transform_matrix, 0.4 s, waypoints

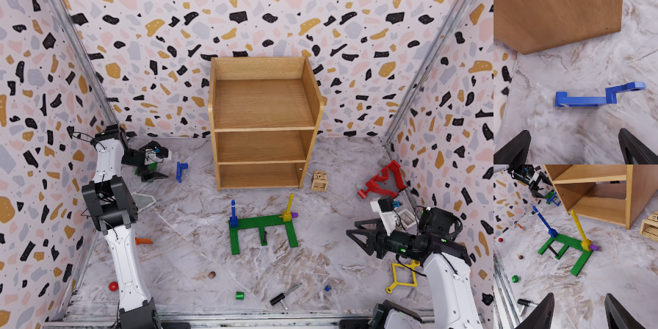R 224 -248 185, 56 71 -43, 63 -70 -34, 49. L 531 341 94, 29 -68 -67, -94 -6 -35, 84. Camera -127 69 883, 64 -3 -77, -2 -100 2
right matrix: 0.542 0.629 0.557 0.224 0.081 -0.699 0.711 -0.248 0.836 -0.341 -0.430 0.185; gripper: 0.049
left matrix: -0.198 -0.935 0.294 0.531 -0.730 -0.060 -0.681 0.341 0.655 -0.349 -0.671 0.094; gripper: 0.084

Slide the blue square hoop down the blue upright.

right matrix: 0.521 0.649 0.554 0.220 0.076 -0.681 0.728 -0.244 0.850 -0.338 -0.404 0.189; gripper: 0.050
left matrix: -0.198 -0.948 0.249 0.528 -0.723 -0.030 -0.690 0.339 0.661 -0.317 -0.680 0.077
